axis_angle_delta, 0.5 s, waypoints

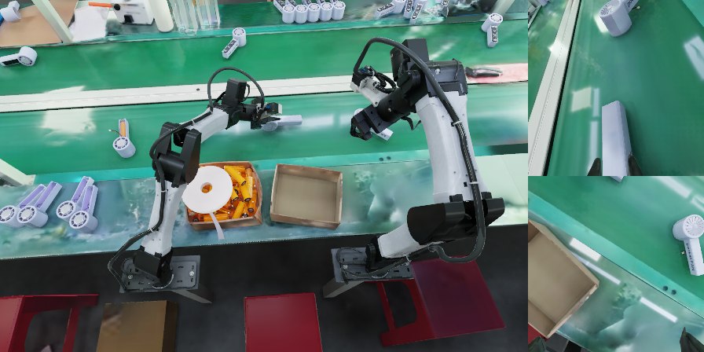R 304 -270 299, 35 17 -92, 55 -84 5, 92. L 514 -56 84, 18 -88 -44, -89 5 -46, 16. Camera -151 3 899, 46 0 -89, -4 -100 -2

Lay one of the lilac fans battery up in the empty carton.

left position: 2.5 7.8 -3.0; rotation: -0.12 0.89 0.44 25.9; gripper: 8.8
